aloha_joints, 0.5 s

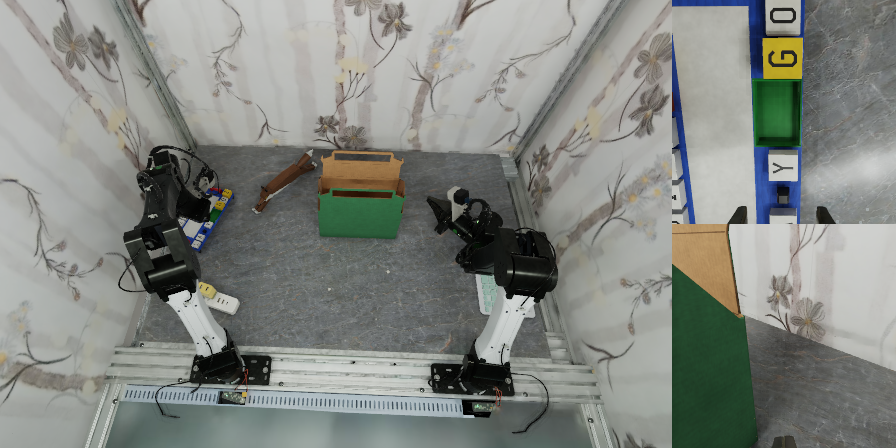R joints -5 119 44 75 -48 0, 465 -222 117, 74 68 -2, 68 -74 -2, 0. L joints 21 116 97 -61 9 39, 402 447 90, 20 -6 -98, -32 -95 -1, 33. Camera -122 33 974, 50 2 -86, 4 -100 0
[0.374, 2.017, 1.697, -1.057, 0.149, 0.686, 0.35, -0.094, 2.085, 0.770, 1.307, -0.839, 0.004, 0.00]

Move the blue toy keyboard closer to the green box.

[0.375, 2.042, 1.706, -1.081, 0.149, 0.687, 0.36, -0.094, 2.085, 0.770, 1.307, -0.839, 0.004, 0.00]
